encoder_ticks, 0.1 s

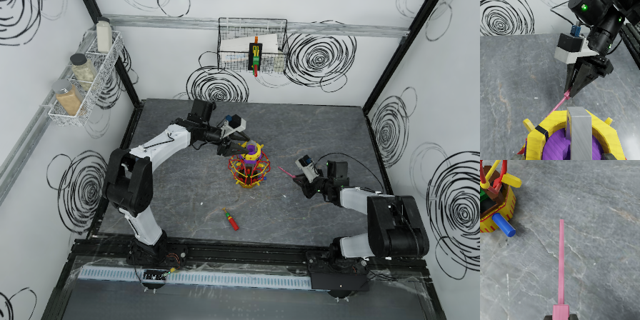R joints 4 78 22 10 -34 -26, 292 -184 69, 51 61 -61, 72 -69 -8, 10. L joints -22 98 74 -25 62 46, 320 19 238, -2 -94 -35, -100 3 -2, 49. Camera -197 24 930, 55 1 -84, 4 -100 1
2099,2940,2301,2157,1660,1753,10,1800,3164,2885,1767,2754,2573,49

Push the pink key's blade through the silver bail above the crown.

2040,2922,2409,1954,1522,1599,0,1801,3178,2864,1786,2726,2578,50
